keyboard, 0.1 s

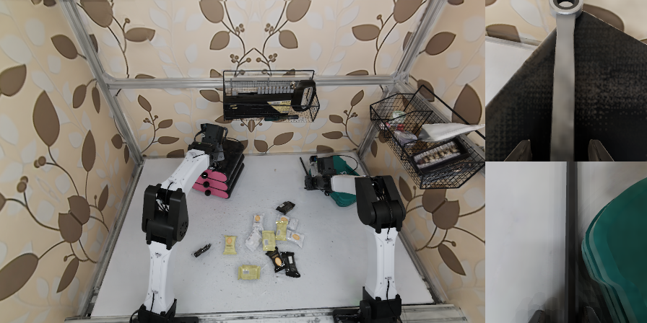R 314 856 690, -9 77 63, 99 0 13, 24. L -142 676 694, -18 69 70, 97 0 24, 40. Camera 870, 0 72 69, 100 0 0

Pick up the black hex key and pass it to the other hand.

R> x1 L> d2 r1 s1 x1
